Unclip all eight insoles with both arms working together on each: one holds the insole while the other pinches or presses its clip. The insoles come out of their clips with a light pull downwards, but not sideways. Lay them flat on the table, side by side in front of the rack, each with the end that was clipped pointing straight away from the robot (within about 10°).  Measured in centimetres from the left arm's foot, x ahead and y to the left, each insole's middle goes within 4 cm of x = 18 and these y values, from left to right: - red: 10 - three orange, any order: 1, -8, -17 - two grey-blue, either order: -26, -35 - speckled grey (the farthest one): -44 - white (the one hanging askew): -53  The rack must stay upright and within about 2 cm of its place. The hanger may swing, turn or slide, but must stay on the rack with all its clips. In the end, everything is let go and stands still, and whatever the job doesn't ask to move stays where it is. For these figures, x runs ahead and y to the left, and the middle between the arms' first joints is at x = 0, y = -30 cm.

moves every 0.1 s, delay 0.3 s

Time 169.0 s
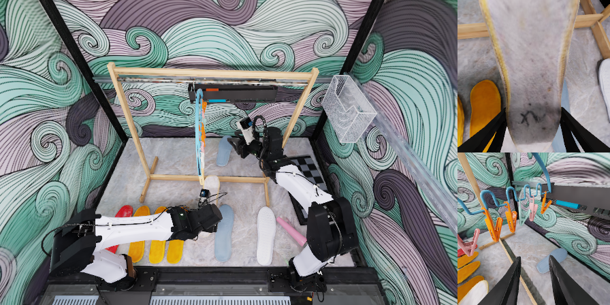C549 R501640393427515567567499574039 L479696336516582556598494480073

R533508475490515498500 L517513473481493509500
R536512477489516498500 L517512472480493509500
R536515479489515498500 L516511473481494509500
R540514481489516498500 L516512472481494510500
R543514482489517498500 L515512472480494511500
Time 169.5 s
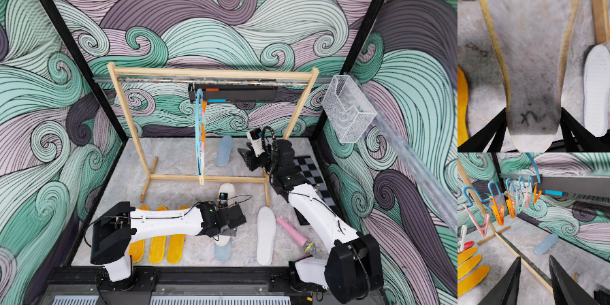C549 R512641380440523576579501562039 L495699329511592538599494486073

R542514483489517498500 L514512472481495511500
R542515482489517498500 L505517475483495511500
R542516481489517499500 L497521478486496511500
R541516481489516499500 L492523482489496510500
R541516480489516499500 L489525487493497509500
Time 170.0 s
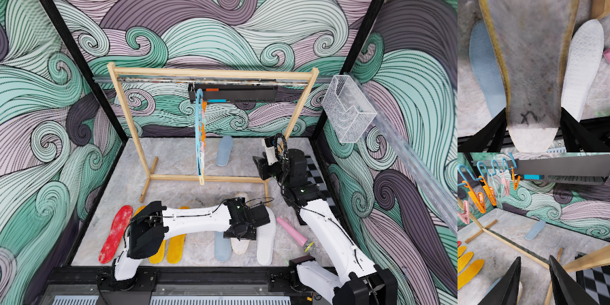C549 R527644373457533584590503544039 L511703322508598518599493491073

R541515480489516499500 L488526491496498507500
R539515480490516499500 L488525494498498506500
R540516480490516498500 L491520497498498506500
R539516479490516498500 L494514499498498506500
R537515480490515499500 L497508500499499506500
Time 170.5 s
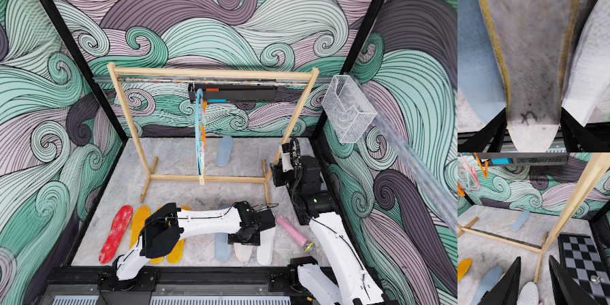C549 R543648366477542588597504524039 L513711317503600508600497494073

R526511485492510500500 L496502500499499505500
R521510487493508500500 L492501499499499506500
R517508488494507500500 L486502497499499507500
R517505489496507500500 L485504497499499507500
R515502490497506500500 L484504497499499507500
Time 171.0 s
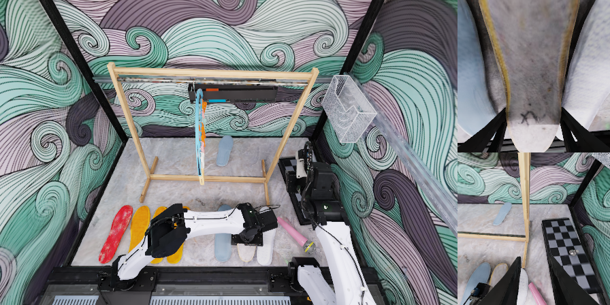C549 R558653360495551586600502504039 L517714318504600507600496494073

R513501491497505500500 L484504497499499507500
R510501493497504500500 L484504497499499507500
R508500493498503499500 L485504497499499507500
R508498494499503499500 L485504497499499507500
R509497494499503499500 L486504497499499507500
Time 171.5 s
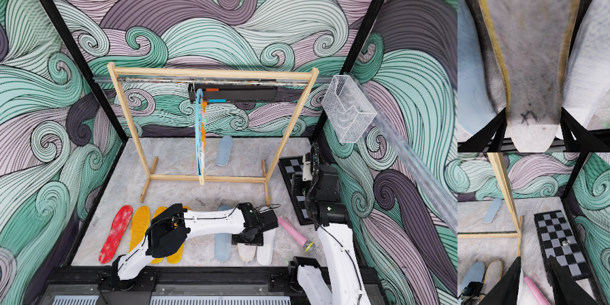C549 R564656357503557582600502495039 L517714318505600507600496494073

R508497495 L487504498499499506500
R505496496 L488504498500499505500
R501495498 L489504498500499505500
R499495498 L489504498500499505500
R499494499 L489504498500499505500
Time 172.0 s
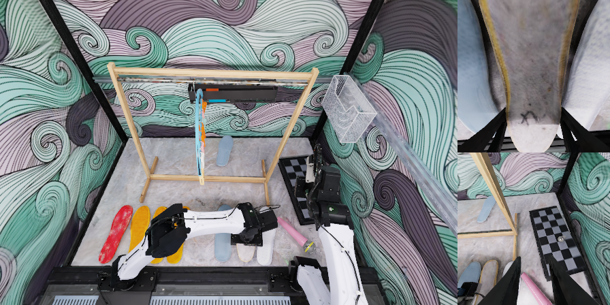C549 R568657355507559581600502490039 L516714318503600507600498494073

R499494499 L489504499500499505500
R499494499 L489504499500499505500
R499494499 L490504499500499505500
R499494499 L490504499500499505500
R499494499 L491504499500499504500
R500494499 L491503499500499504500
R500494500 L492503499500499504500
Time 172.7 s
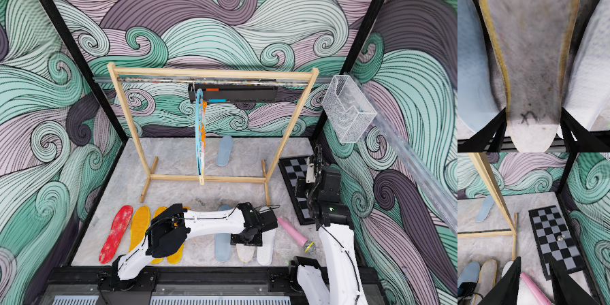C549 R568657355507559580600501491039 L515714318502600506600498494073

R500494500 L492503499500499504500
R499494501 L492503499500499504500
R499494501 L492503499500499504500
R500494501 L492503499500499504500
R499494501 L493503499500500503500
R499494501 L495502500
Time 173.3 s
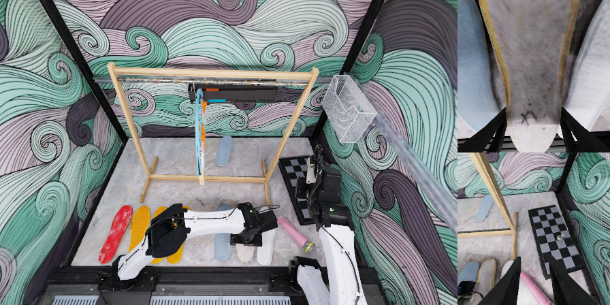C549 R568657354507559580600501491039 L515714317502600506600499495073

R499494501 L496502500
R499494501 L497502500
R499494501 L497502501
R499495501 L497502501
R500496501 L497502501
R500498500 L497502501
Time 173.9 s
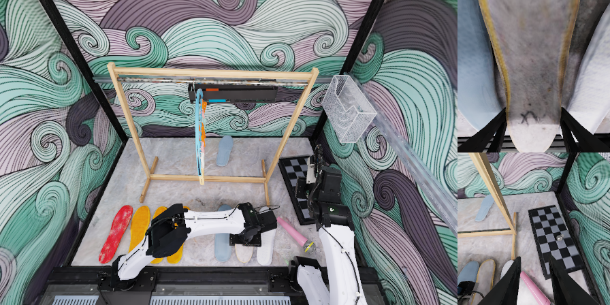C549 R568657354507559580600501491039 L514714317500600506600501495073

L497502501
L497502500
L497502500
L497502501
L497501501
L497501501
L497501501
L497501501
L498499501501500501514
L500496501501500500510
L503482502502500496508
L506469502503500492500
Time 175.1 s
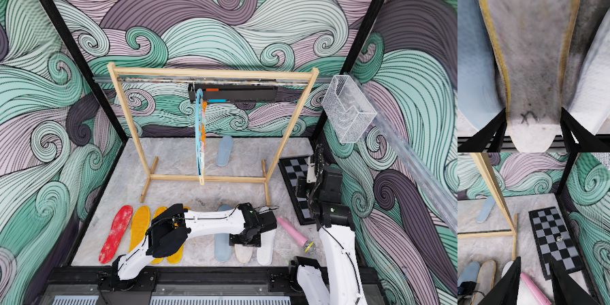C549 R568656355507558581600501491039 L513715317499600506600501495077

L507457503504500490500
L507446504505500487500
L493447505506499489500
L476455504506499492500
L470467504505499495500
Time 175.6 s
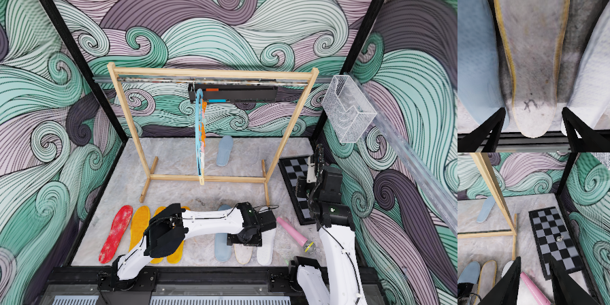C549 R568656355507558581600501491039 L513711317501600506600499495085

L469473506505498496500
L468475509505498496500
L463475510506497497500
L475476510506498496500
L476476510506499496500
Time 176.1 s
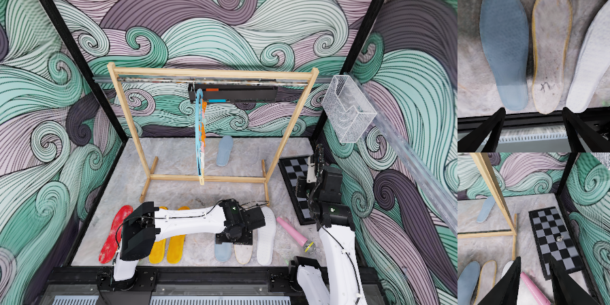C549 R568656355507558581600501491039 L502700316504599510600496496085

L472478509505499497500
L461479508505499499500
L472479508505499498500
L471478508505499498500
L468480507505499499500
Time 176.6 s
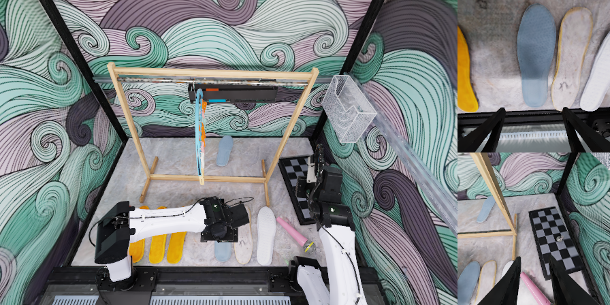C549 R568656355507558581600501491039 L489696317503599514600497499085

L458481507505499500500
L468482506505499499500
R494507493495501501509 L468481506505500499505
R489514487490502501509 L465483506505500500505
R485520481486502502505 L457483506505499501500
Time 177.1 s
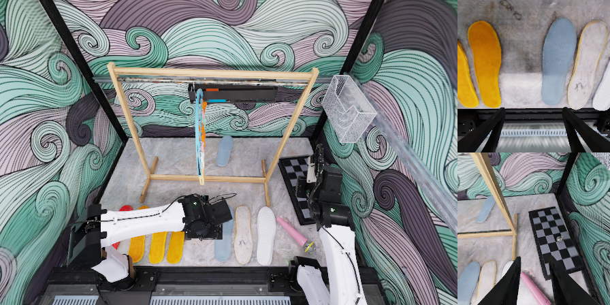C549 R568656355507558581600501491039 L475691318501598517600498501085

R490517483488503502500 L467484506505499500500
R493520481486505502505 L467483505505500500500
R492522479485506502505 L464485505505500501500
R487524477483505502500 L455484505505499502500
R493519481486505501500 L466486505505500501500
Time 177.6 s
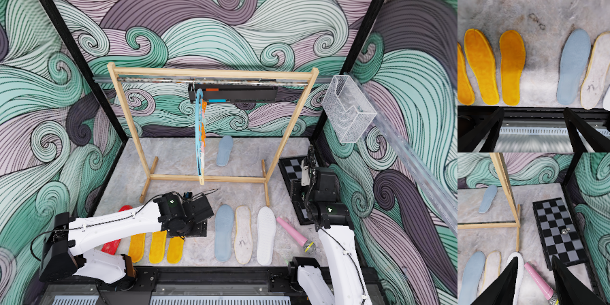C549 R563659350504566575600501493049 L462686319500598521600499503089

R494520480485506501506 L466487505505500501500
R493523479484506501506 L463489505505500502500
R488526476482505501500 L455488506505500502500
R493521480486506501500 L466489505505501501500
R494520479485506500505 L466490505505502501500
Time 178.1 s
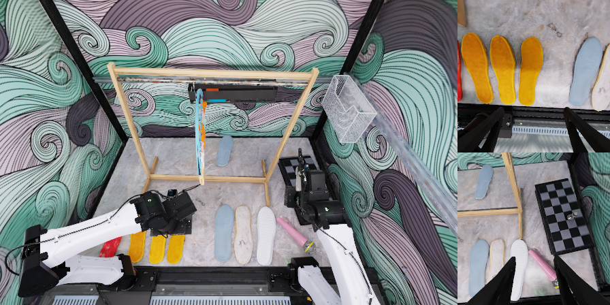C549 R558665344503577564600502492056 L448682320497597524600501506089

R493520478485506500505 L464493506505502501500
R488523475482505500500 L457492508506500501500
R493520480486506500500 L469492505505502500500
R494520479485506500505 L470493505505504501500
R493520478485506500505 L467495507505504501500
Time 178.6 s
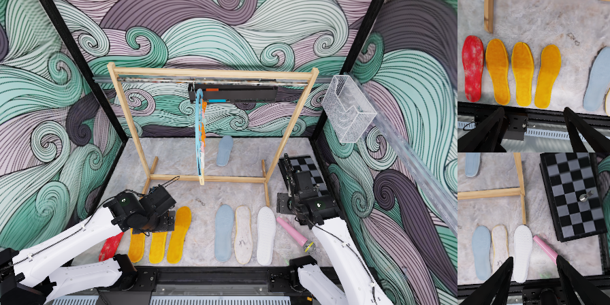C549 R551672336501588547600503492062 L431679323494596528599502511089

R489524474482505500500 L459495508506502500500
R492519478486505500500 L473493506505505498500
R492521476484505500506 L477494507506507498500
R491523474483505500506 L475494509506508498500
R487528470480504500500 L467495511507506498500
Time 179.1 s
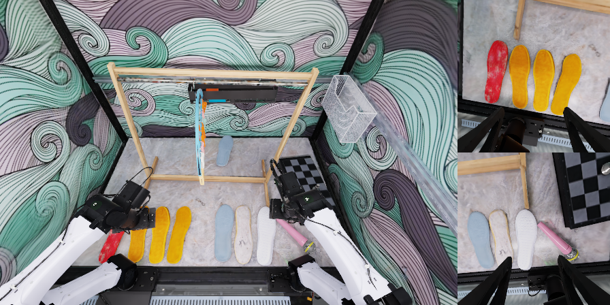C549 R547678331501594533599502489066 L415678324490595531598504517089

R492524474483504499500 L479493511508508498500
R493527471483504499505 L481493514509511498500
R492530469483504499505 L477493516509511499500
R492530469483503499500 L474493517510508499500
R493534471485504498500 L477495518509509500500
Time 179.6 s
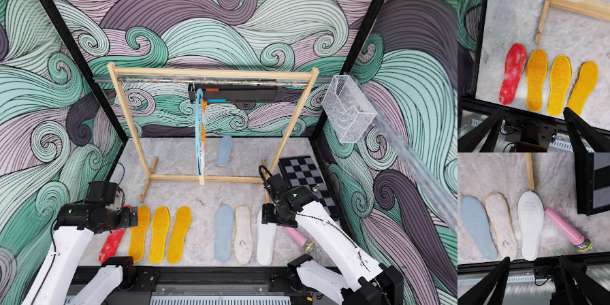C549 R541684325499599517599503487073 L402678324491594532598504518089

R494533476489504498500 L481495519509511500500
R495532478491503498500 L482495518509509500500
R498523484494503498500 L488494517509508500500
R499520487495504498500 L492493516510508501500
R500520488496503497500 L493492516510507501500
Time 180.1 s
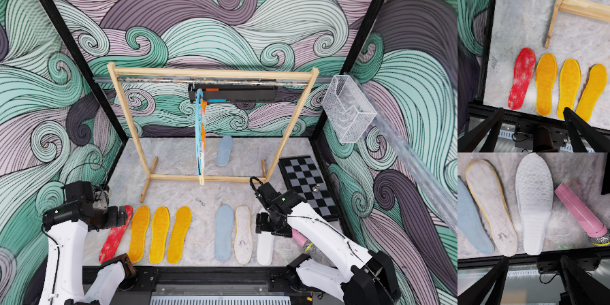C549 R536694317498600503599502487076 L390679326492594533598502520089

R502521486496503497500 L492493515509505501500
R504520486496502496500 L492494514508504501500
R504518487496503496500 L493493513508504501500
R504517488496502497500 L493492513508503501500
R504517488496502496500 L493492513508503501500
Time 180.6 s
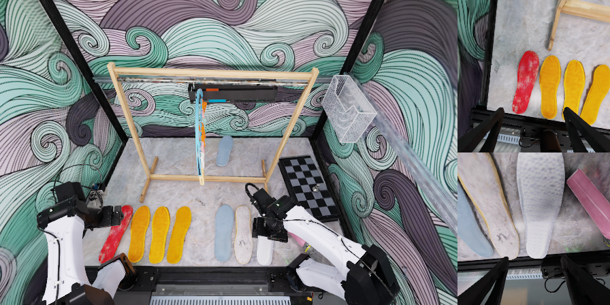C549 R534698316497600503599503485076 L387679327493594534599501516089

R505517487496502496500 L493492513508503501500
R506515488496502496500 L494491513509503501500
R508512489496502496500 L496490513509503502500
R508510490496502496500 L498490513509503502500
R508509489496502496500 L498489512509503502500
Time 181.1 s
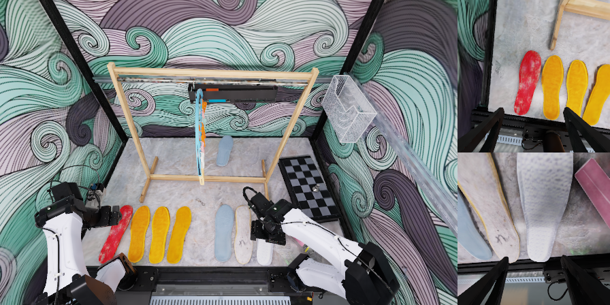C549 R532702315496600504599504485076 L384681327494594533599501515089

R509509489495502495500 L499490512508503501500
R509509489495501495500 L499490511508502501500
R509509488495501495500 L499490511508502501500
R509509489495501495500 L499490511508502501500
R509509489496501495500 L499489511508502501500
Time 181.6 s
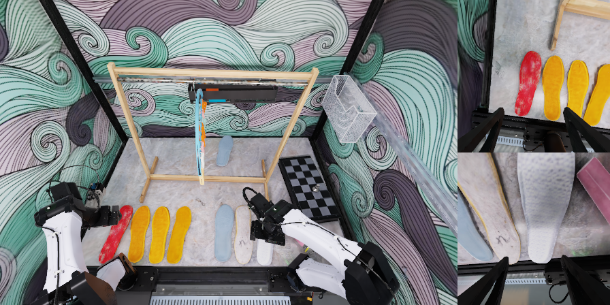C549 R532702315496600504599505484076 L384681328495594533599500514089

R509508489496501496500 L499489511508502501500
R509508489496501496500 L499490511508502501500
R509508489496501496500 L499490511508502501500
R509508489496501495500 L499490511508502501500
R509515489496501495500 L499490511508502501500
R509518490496501496500 L499490511508502501500
R508520492497501496500 L498490510507501502500
R507515494497501497500 L498491507506501502500
R505513496498501497500 L498493505504501502500
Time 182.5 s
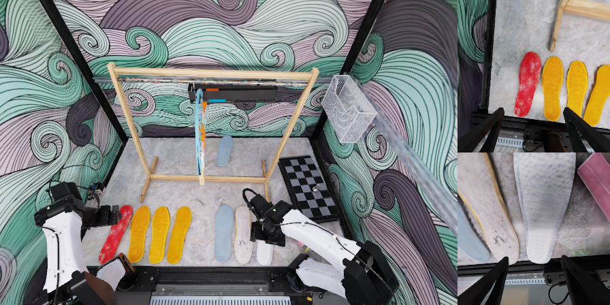C549 R533704314497600502599503484076 L384681329495593535599500514089

R505513496498501497500 L499495504503500501500
R506515494498501497500 L499495503
R507516494497501497500 L499496502
R507515494498501497500 L499496502
R506512495498501497500 L499496502
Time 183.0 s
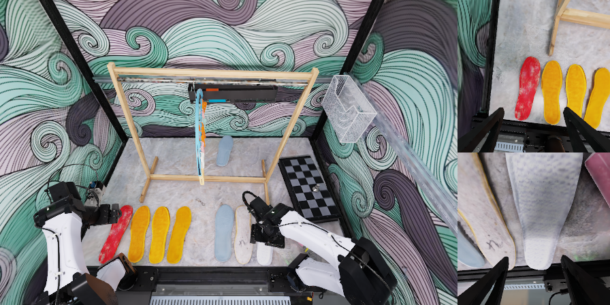C549 R533708313498600502599503484076 L384680330495592538599500513089

R506509495498500497500 L499496502
R506507495498500497500 L499496502
R507506494497501497500 L499496502
R507506493497501497500 L499496502
R508506493497501497500 L499497502
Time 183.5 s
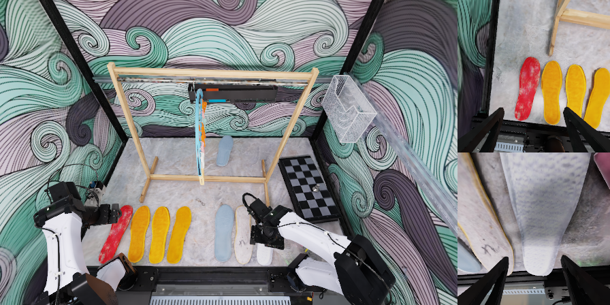C549 R533710314497600503599503484076 L384679330495592539599500513089

R508506492497501497500 L499497501
R508506492497500497500 L499498501
R507506492497500497500 L499498501
R507505493497500497500 L499498501
R507505493497500497500 L499498501
R507505493497500497500 L499498501
R507505493497500497500 L499498501
R507506493497500497500 L499498501
R507505493497500497500 L499498501
R505504494497500497500
R504502496498500498500
R504502496
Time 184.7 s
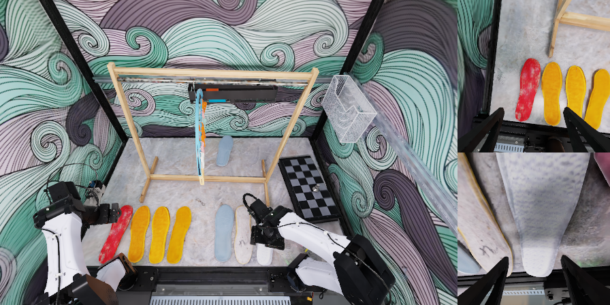C549 R534711313498600502599502484076 L384679331494591540599501513089

R504502496
R504502496
R504502496
R504502496
R504502496
R503501497
R503500498
R502500498
